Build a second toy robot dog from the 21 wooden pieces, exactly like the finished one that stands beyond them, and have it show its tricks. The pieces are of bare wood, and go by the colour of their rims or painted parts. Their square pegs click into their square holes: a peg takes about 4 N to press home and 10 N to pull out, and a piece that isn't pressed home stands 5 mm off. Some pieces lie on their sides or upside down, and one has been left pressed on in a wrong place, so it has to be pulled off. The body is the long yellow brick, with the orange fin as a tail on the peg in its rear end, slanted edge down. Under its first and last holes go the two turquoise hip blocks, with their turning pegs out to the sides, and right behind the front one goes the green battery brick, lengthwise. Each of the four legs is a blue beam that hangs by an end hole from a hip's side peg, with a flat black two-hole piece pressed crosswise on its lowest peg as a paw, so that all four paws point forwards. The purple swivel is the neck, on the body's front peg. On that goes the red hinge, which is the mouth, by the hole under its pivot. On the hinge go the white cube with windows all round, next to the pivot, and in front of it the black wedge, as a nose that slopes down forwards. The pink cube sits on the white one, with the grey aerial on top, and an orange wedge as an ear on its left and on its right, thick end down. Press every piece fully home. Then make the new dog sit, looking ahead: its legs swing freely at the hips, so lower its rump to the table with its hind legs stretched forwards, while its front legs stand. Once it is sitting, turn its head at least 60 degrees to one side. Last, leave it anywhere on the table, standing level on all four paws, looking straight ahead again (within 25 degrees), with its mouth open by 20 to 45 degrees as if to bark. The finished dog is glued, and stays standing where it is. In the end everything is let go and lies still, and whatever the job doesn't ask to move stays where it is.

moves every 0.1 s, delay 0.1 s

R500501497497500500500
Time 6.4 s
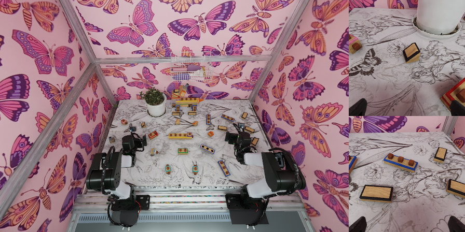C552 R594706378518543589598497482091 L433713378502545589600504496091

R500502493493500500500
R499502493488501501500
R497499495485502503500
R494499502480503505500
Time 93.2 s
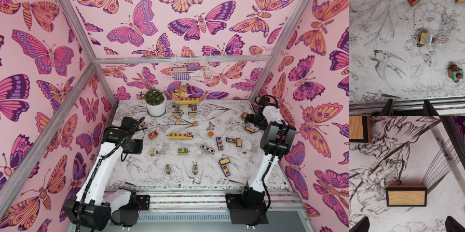C552 R631713394512598515583498445084 L446681335504597524599499487033

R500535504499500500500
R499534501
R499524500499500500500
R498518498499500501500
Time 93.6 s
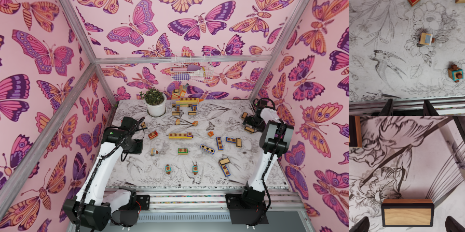C552 R631721396512598515583498445084 L446681335504597524599499487033

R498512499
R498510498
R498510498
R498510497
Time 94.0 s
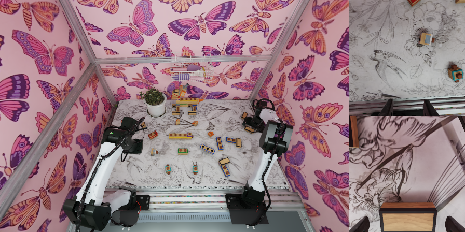C552 R631723396512598516583499445084 L446681335504597524599499487033

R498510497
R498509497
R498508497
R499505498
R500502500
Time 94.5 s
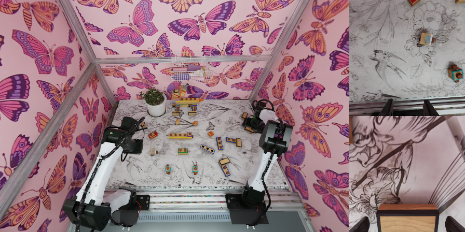C552 R631725395511598515584498445084 L446681335504597524599499487033

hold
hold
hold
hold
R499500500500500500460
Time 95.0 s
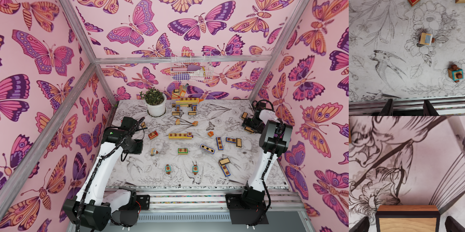C552 R631725395511598515584498445084 L446681335504597524599499487033

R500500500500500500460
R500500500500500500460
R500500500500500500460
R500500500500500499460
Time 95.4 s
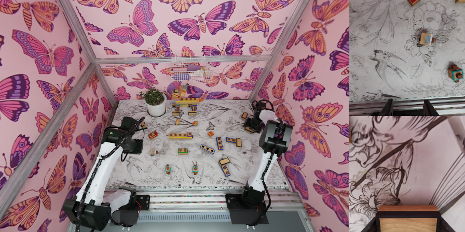C552 R631725395511598515584499445063 L446681335504597524599499487033

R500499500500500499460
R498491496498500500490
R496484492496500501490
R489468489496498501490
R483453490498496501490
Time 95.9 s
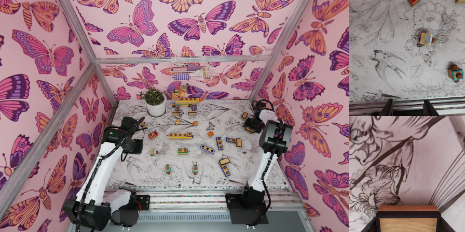C552 R630725394510599512584498445063 L446681335504597524599499487033

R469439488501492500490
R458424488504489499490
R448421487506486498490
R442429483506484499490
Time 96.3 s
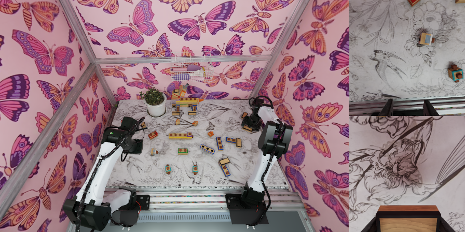C552 R621713392509599512588498452063 L446681335504597524599499487033

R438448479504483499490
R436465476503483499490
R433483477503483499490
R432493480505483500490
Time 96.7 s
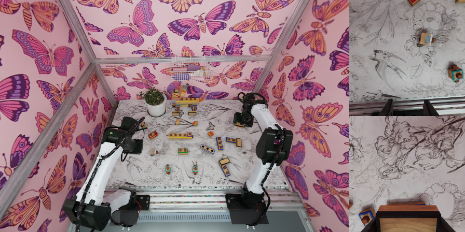C552 R598699387507598517595499470063 L446681335504597524599499487033

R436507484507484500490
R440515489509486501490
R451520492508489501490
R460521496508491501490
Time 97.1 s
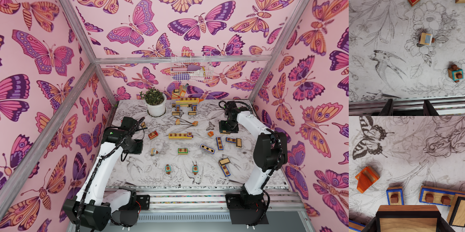C552 R575707379502599516600499491063 L446681335504597524599499487033

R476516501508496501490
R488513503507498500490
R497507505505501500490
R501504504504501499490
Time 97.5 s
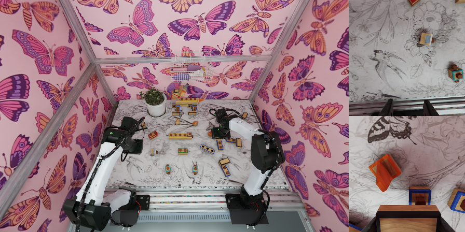C552 R566715375501599517600500499063 L446681335504597524599499487033

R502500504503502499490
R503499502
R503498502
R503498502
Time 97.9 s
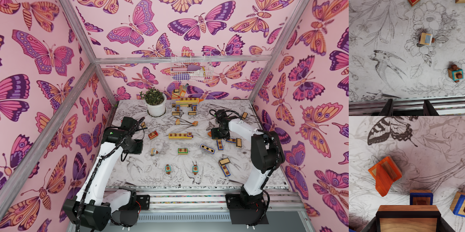C552 R566717376500598519600500498063 L446681335504597524599499487033

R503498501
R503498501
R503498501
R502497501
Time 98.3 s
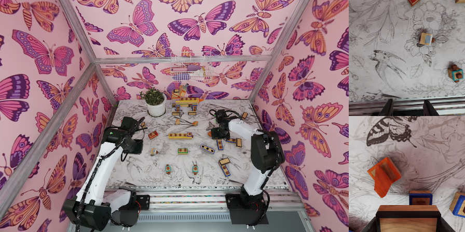C552 R566717376501598519600500498063 L446681335504597524599499487033

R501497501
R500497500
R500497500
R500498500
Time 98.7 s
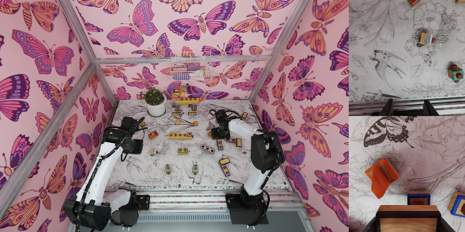C552 R567717376502598520600499497063 L446681335504597524599499487033

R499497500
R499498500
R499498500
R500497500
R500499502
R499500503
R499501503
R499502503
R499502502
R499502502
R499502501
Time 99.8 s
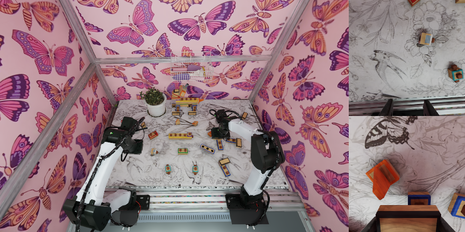C552 R567717377502598520600499497063 L446681335504597524599499487033

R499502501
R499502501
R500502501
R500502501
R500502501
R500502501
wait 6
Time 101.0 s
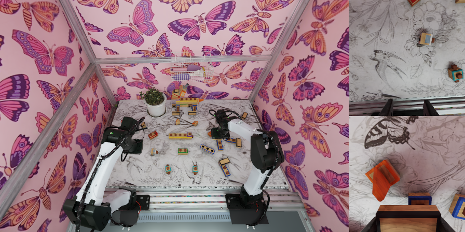C552 R566717377502598520600499497063 L446681335504597524599499487033

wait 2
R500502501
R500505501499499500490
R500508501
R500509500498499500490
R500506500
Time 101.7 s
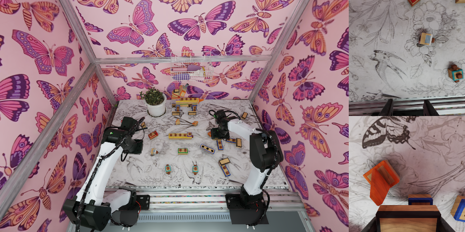C552 R566719377502598519600499497063 L446681335504597524599499487033

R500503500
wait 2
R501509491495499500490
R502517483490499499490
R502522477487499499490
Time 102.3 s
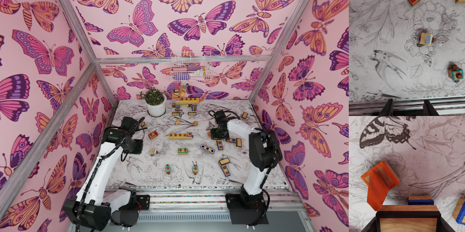C552 R566720377502598518600498497063 L446681335504597524599499487033

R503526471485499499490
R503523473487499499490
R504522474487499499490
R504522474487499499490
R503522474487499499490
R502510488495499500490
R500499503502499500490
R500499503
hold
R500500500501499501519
